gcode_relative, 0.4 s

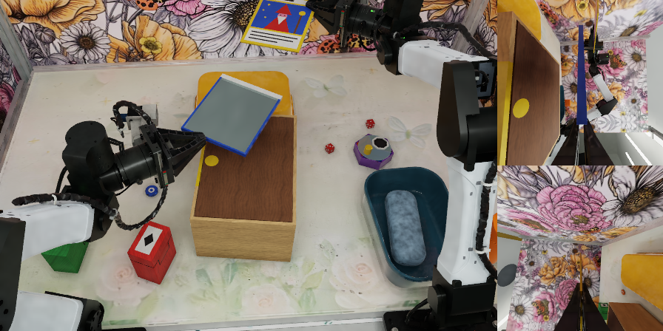R 567 -132 286, 54 84 -2, 9 -8 -99, 3. L 279 100 223, 43 -90 -2, -4 -4 100, 7. Camera -240 47 813, 61 -4 -79, -6 -100 0

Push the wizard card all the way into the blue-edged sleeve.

T1 G91 G1 X-14.0 Y5.6 Z-21.7 A1.9 B4.7 C1.3 S0.0
T2 G91 G1 X-6.6 Y0.2 Z-3.0 A-1.1 B2.5 C-0.2 S0.0
